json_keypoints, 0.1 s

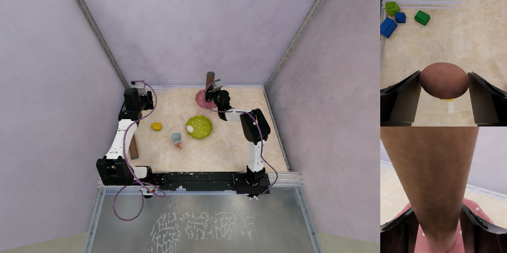R 559 -74 182, 92 38 -2, 38 -92 0, 49. L 397 306 270, 89 -1 -45, -1 -100 0, 58. Camera -167 25 965, 49 3 -87, 1 -100 -3
{"right": {"points": [448.1, -119.9, 184.3, 545.7, -42.1, 182.0, 572.1, -105.9, 182.2]}, "left": {"points": [290.0, 306.8, 323.9, 396.8, 266.7, 270.0, 397.5, 344.6, 269.7]}}

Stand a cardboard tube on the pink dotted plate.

{"right": {"points": [447.8, -120.2, 184.3, 538.8, -25.7, 181.2, 578.9, -124.2, 181.3]}, "left": {"points": [290.1, 306.6, 324.1, 396.9, 270.1, 270.0, 397.4, 341.1, 269.7]}}
